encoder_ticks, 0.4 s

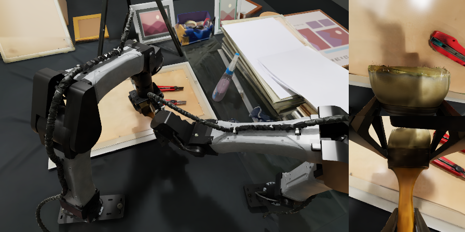R joints 65 105 64 -9 23 24, 256 78 95, 60 37 -71, 53 -85 1, 22. L joints -28 119 99 -74 3 -55, 336 126 96, -8 -2 -100, 47 -88 -2, 71. Camera -2 71 635, 48 -8 -88, -7 -100 5
2785,3242,2776,1949,2304,2321,22,1735,3402,3178,1207,2084,1420,71

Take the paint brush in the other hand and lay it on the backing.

2785,3241,2777,1949,2305,2320,66,1735,3395,3178,1207,2087,1420,30
